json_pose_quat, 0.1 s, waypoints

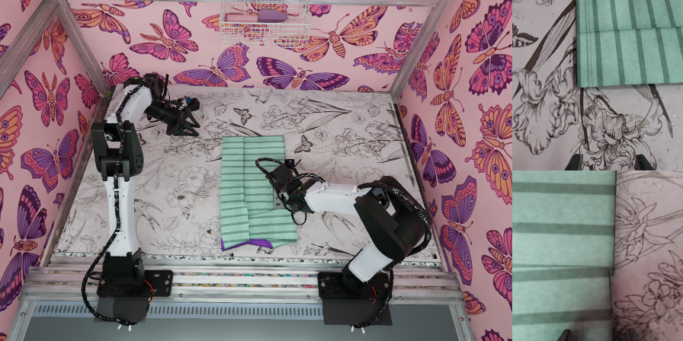R 272 -127 18, 49 3 -87, 5 -100 0, 31. L 481 176 88, 0 -75 -67, -100 0 0, 32. Camera -183 -13 926, 52 -1 -86, 1 -100 2
{"right": {"position": [0.272, -0.127, 0.018], "rotation": [0.006, -0.967, -0.027, -0.255], "gripper": 0.031}, "left": {"position": [0.481, 0.176, 0.088], "rotation": [0.290, 0.647, -0.644, 0.288], "gripper": 0.032}}

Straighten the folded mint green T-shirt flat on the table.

{"right": {"position": [0.270, -0.128, 0.015], "rotation": [0.005, -0.968, -0.027, -0.249], "gripper": 0.032}, "left": {"position": [0.482, 0.176, 0.089], "rotation": [0.292, 0.646, -0.643, 0.289]}}
